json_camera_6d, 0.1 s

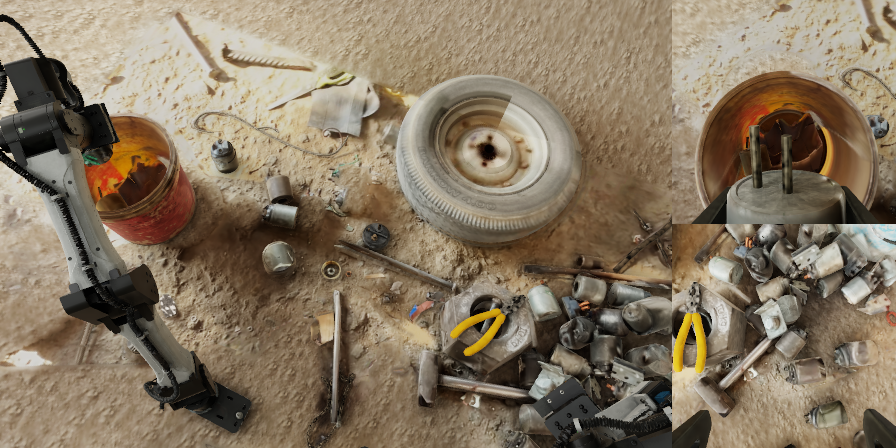R 356 284 689, 39 10 92, 58 74 -33, 94. L -441 -164 869, -21 -17 96, 93 -33 15, 61. Camera 1072, 0 -40 -92
{"right": {"position": [0.356, 0.284, 0.689], "rotation": [0.715, -0.660, -0.230, 0.581, 0.745, -0.329], "gripper": 0.094}, "left": {"position": [-0.441, -0.164, 0.869], "rotation": [-0.296, -0.926, -0.234, 0.931, -0.335, 0.146], "gripper": 0.061}}

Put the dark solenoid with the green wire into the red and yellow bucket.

{"right": {"position": [0.357, 0.284, 0.689], "rotation": [0.716, -0.659, -0.231, 0.580, 0.745, -0.331], "gripper": 0.094}, "left": {"position": [-0.440, -0.163, 0.871], "rotation": [-0.295, -0.928, -0.226, 0.932, -0.331, 0.144], "gripper": 0.020}}
